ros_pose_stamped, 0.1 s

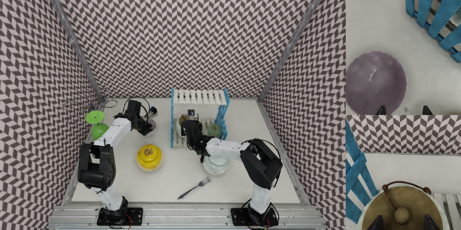R 439 -20 143, 93 7 -36, 8 -100 1, 45. L 415 200 118, 43 -33 -84, -68 -73 -6, 40. Camera -130 65 882, 64 0 -77, 0 -100 0
right_pose: {position: {x: 0.4388, y: -0.0198, z: 0.1435}, orientation: {x: -0.824, y: -0.036, z: -0.565, w: 0.017}}
right_gripper: {position: 0.0452}
left_pose: {position: {x: 0.4147, y: 0.2001, z: 0.1180}, orientation: {x: 0.890, y: -0.357, z: 0.274, w: 0.075}}
left_gripper: {position: 0.0402}

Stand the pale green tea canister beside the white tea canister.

right_pose: {position: {x: 0.4465, y: -0.0159, z: 0.1421}, orientation: {x: -0.821, y: -0.043, z: -0.568, w: 0.028}}
right_gripper: {position: 0.0449}
left_gripper: {position: 0.0399}
